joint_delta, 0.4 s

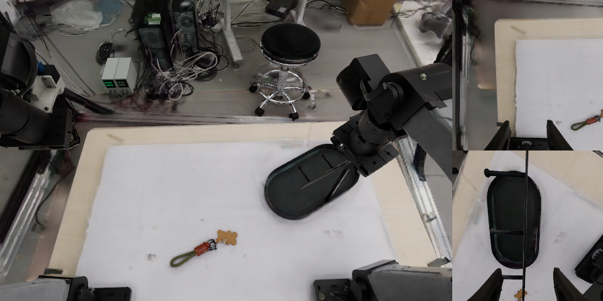R joints 14 80 83 -86 11 75, 245 -281 219, 16 -16 -98, -87 -49 -6, 55. L joints -5 79 95 -86 -4 -5, 271 296 280, 34 4 -94, 1 -100 -3, 40. Camera -24 -6 706, 52 -2 -85, -3 -100 0

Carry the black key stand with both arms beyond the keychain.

R472556609490507416501 L376549481469452286501
